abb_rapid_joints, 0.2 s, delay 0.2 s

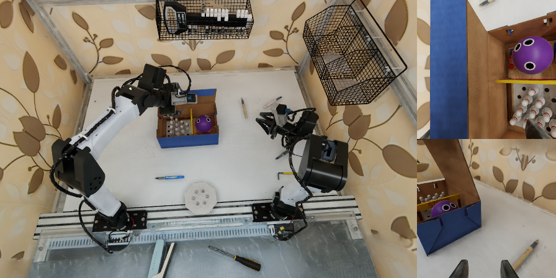R joints -21 91 29 43 -71 -19, 349 -268 146, 62 78 -10, 78 -62 0, 30. L joints -28 98 90 -40 11 67, 397 53 219, 47 -48 -74, -84 2 -55, 73. Camera -141 -33 889, 48 -2 -88, -6 -100 -1
T_ROB_R: MoveAbsJ [-20.9,90.7,28.8,42.8,-71.3,-18.8], vmax, fine, tool0;
T_ROB_R: g_MoveTo 30.3;
T_ROB_L: MoveAbsJ [-28.2,98.0,89.8,-40.0,11.4,67.2], vmax, fine, tool0;
T_ROB_L: g_MoveTo 73.2;

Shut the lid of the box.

T_ROB_R: g_MoveTo 30.4;
T_ROB_L: MoveAbsJ [-30.2,91.3,81.7,-41.4,9.8,62.7], vmax, fine, tool0;
T_ROB_L: g_MoveTo 67.5;
